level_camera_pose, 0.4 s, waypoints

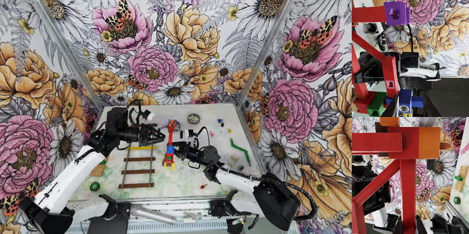R -31 603 323, -94 -16 31, -12 98 15, 14. L -60 507 305, 97 22 -1, 22 -96 -19, 30. Camera 885, 0 77 63, 100 0 0
R492651331406484531488598515014 L485627326597522499522404481030

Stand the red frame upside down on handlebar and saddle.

R492644330407476528482596520000 L485627326597522499522404481031
